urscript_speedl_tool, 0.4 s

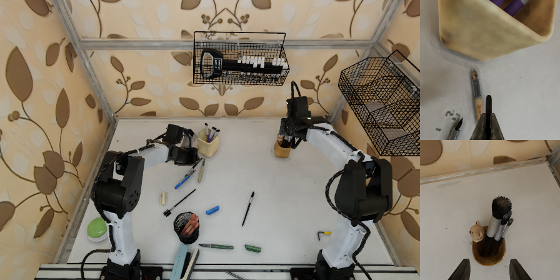R 322 672 642, 19 72 67, 97 -3 -25, 39. L -60 787 572, 55 76 34, 83 -47 -30, 6. Camera 857, -1 75 66, 100 1 0

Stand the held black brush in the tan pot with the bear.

speedl(in_tool([-0.125, -0.208, -0.210, 0.51, 0.52, -1.14]), a=5) # right
rq_move(145) # right
speedl(in_tool([-0.040, 0.174, -0.008, -0.15, -0.33, -1.09]), a=5) # left
rq_move(255) # left
